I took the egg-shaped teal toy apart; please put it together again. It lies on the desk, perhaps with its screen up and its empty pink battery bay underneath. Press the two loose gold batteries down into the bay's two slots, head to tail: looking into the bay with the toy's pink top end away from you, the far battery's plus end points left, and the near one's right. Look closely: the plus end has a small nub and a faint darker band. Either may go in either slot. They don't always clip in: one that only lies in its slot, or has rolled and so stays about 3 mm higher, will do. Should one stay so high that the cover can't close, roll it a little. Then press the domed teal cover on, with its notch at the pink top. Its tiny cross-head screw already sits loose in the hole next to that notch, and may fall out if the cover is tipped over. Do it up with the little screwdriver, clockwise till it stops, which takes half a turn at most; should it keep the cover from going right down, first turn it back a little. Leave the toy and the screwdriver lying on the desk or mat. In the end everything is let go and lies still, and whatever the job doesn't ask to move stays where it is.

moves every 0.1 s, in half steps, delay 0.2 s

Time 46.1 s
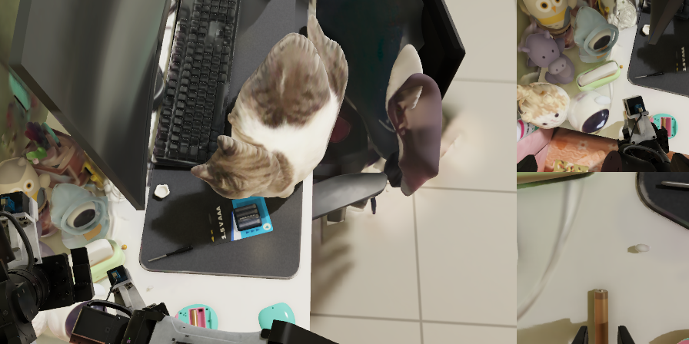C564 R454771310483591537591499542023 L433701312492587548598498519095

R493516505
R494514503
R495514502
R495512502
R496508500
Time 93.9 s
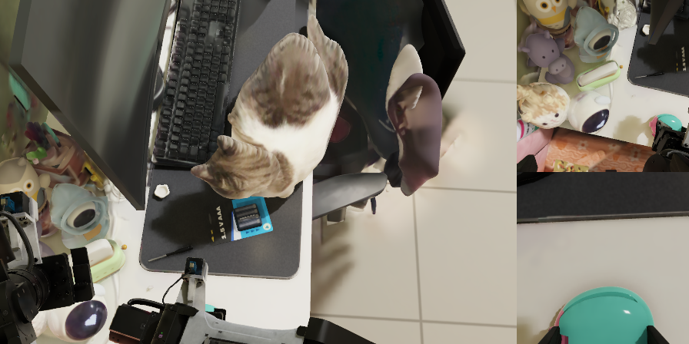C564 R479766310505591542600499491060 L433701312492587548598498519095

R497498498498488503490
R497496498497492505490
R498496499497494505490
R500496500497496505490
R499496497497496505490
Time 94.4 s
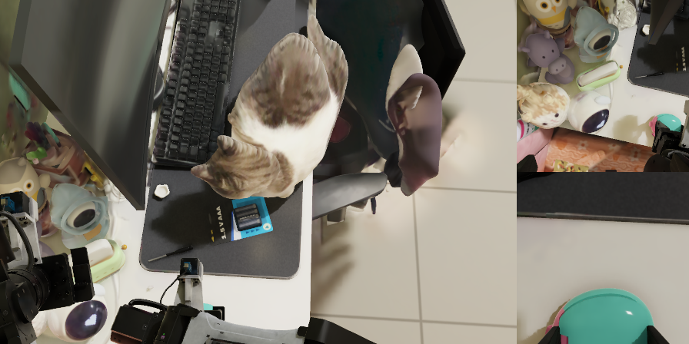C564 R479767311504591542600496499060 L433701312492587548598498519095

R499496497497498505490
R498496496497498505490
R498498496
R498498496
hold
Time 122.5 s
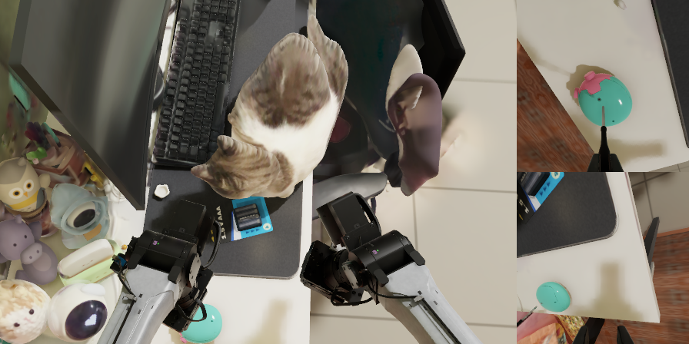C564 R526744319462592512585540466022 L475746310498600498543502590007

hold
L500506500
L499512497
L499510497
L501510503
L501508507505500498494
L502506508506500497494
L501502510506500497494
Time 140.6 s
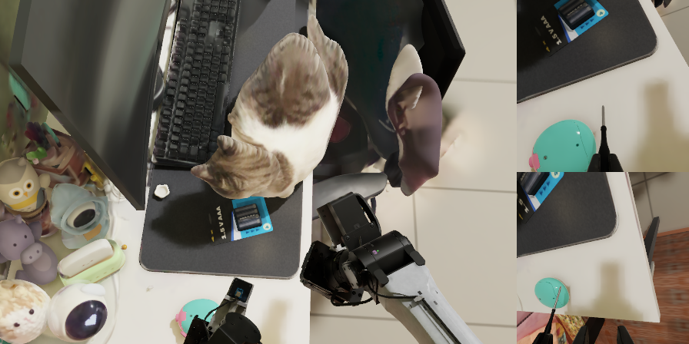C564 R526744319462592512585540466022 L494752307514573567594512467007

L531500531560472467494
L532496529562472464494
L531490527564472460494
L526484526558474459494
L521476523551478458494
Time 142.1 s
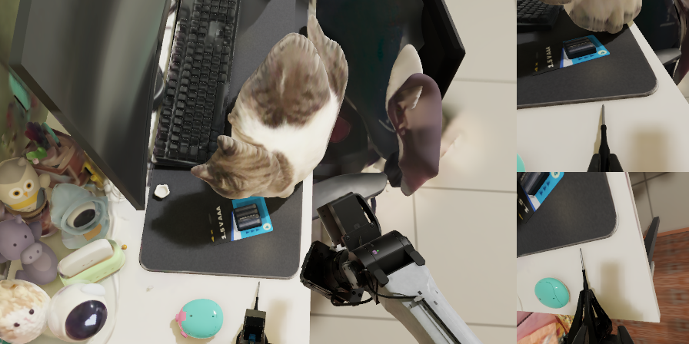C564 R526744319462592512585540466022 L504769312510531595599503489007

L493502492
L492502491
L492502491
L492502491
L492502491
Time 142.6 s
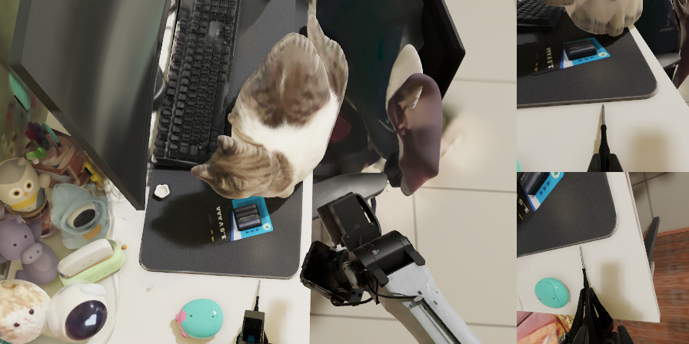C564 R526744319462592512585540466022 L504769313509529595599502490007

L493502492
L495500493
L498500496
hold
hold
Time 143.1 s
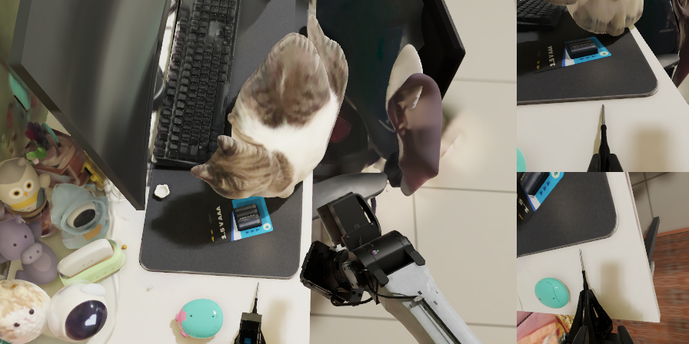C564 R526744319462592512585540466022 L503769312510529595599500490007

hold
L498500499502498501522
L498500499502498501522
L497500501502498501517
L498496503
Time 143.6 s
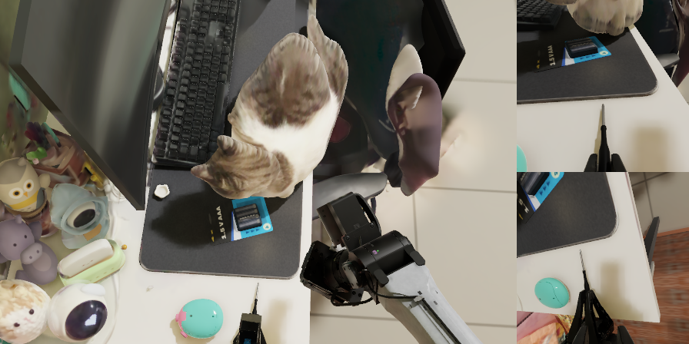C564 R526744319462592512585540466022 L503770311510529595599501489028

L500496504
L501496503
L499472493
L500448484
L500428475
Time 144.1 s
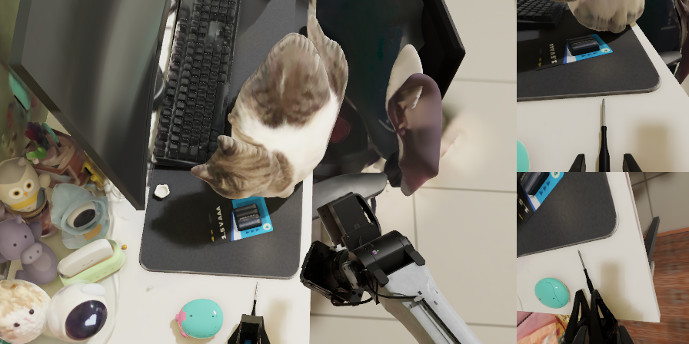C564 R526744319462592512585540466022 L503770311509529595599502490028

L496428470
L486446467495498509500
L480458466491498516500
L483482477491498516500
L488498489492498514500
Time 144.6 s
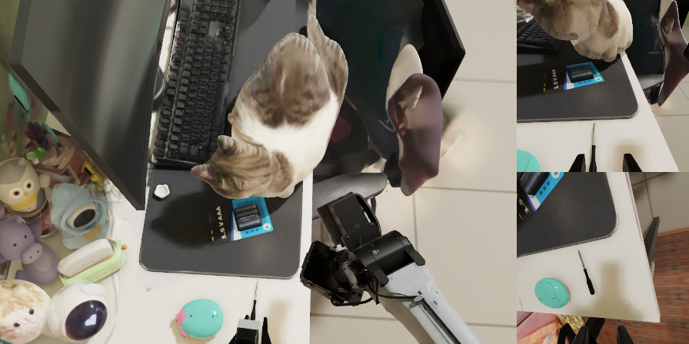C564 R526744319462592512585540466022 L504753306512525596599495489028

L490514497492498514500
L497508498495500509500
hold
L504494500
L506492501
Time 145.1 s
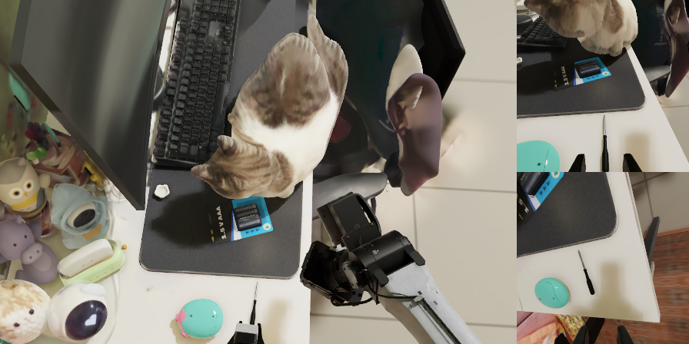C564 R526744319462592512585540466022 L502753304510528595599501490028

L506490501
L504492500
L502494501
hold
hold
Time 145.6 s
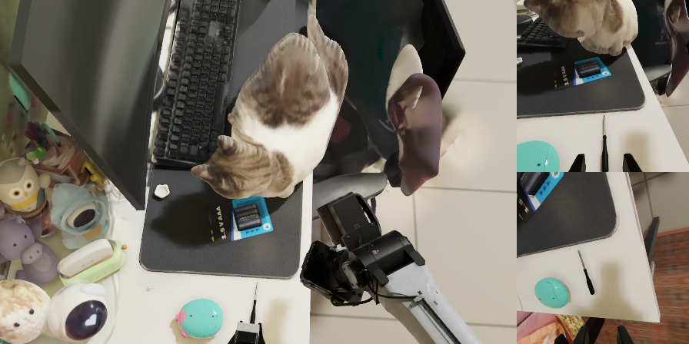C564 R526744319462592512585540466022 L502753304509529595599501490028

hold
hold
hold
hold
hold
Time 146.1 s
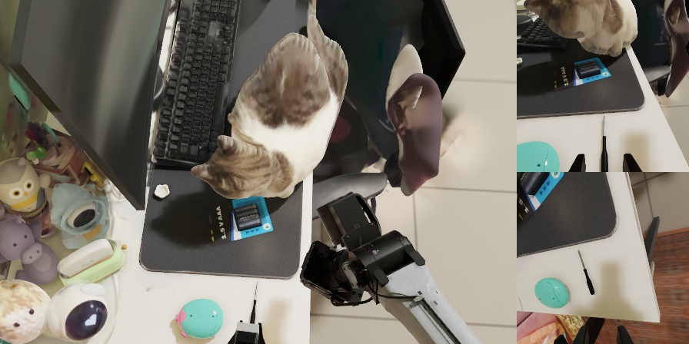C564 R526744319462592512585540466022 L502752304509529595599501490028

hold
hold
hold
hold
hold
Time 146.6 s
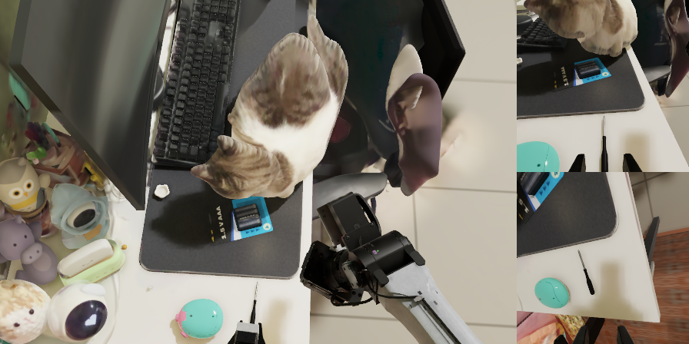C564 R526744319462592512585540466022 L502752304509529595599501490028

hold
hold
hold
hold
hold
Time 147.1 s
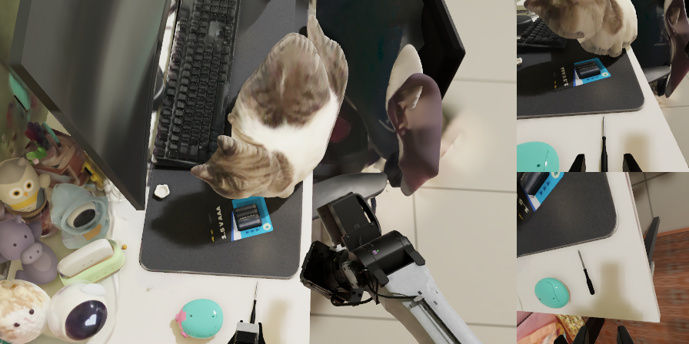C564 R526744319462592512585540466022 L502752304510528595599500490028

done
